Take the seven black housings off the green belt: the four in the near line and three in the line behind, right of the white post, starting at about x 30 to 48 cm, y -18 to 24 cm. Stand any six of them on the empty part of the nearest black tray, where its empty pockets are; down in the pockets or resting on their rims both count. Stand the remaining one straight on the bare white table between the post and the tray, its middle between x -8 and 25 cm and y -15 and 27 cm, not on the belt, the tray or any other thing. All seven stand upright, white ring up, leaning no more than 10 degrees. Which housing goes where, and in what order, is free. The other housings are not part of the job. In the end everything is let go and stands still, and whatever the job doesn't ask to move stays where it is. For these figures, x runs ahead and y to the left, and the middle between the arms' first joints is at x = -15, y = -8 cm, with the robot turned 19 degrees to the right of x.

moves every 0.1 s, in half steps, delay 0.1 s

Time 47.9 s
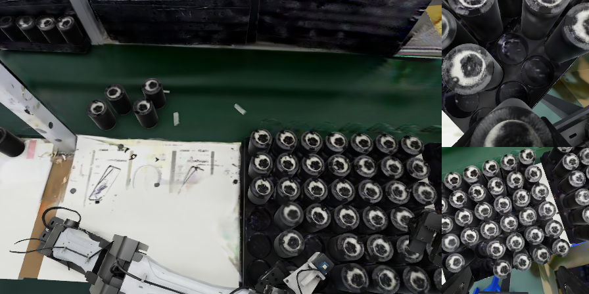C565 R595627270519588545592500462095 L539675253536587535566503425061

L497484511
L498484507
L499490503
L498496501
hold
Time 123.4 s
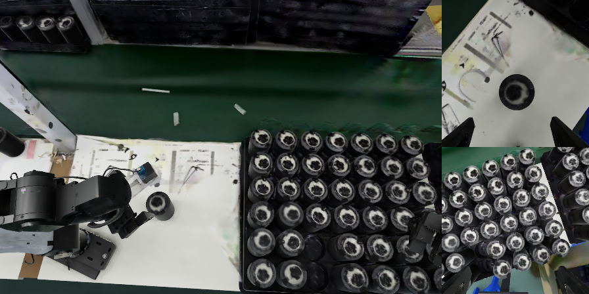C565 R595627270519588545592500462095 L455663295537588528558502418084

done
